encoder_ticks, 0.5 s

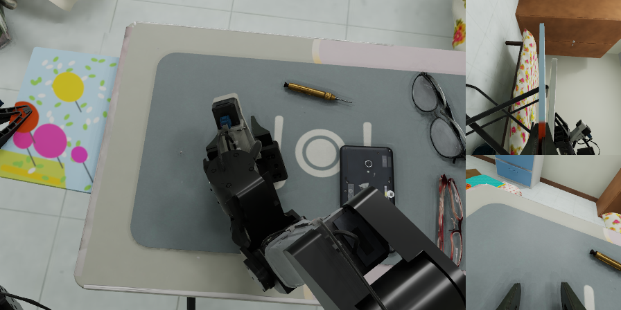R joints 52 122 45 49 29 1, 355 58 19, 86 31 -41, 42 -88 21, 41. L joints 51 137 50 3 87 -10, 316 382 -23, 78 -62 -6, 9 2 100, 5. Camera -1 -23 860, 35 9 -93, 25 -97 0
2638,3434,2559,2606,2374,2058,41,2628,3605,2616,2079,3033,1932,5

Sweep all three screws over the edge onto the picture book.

2721,3483,2705,2438,2476,2056,42,2628,3602,2614,2077,3047,1931,0
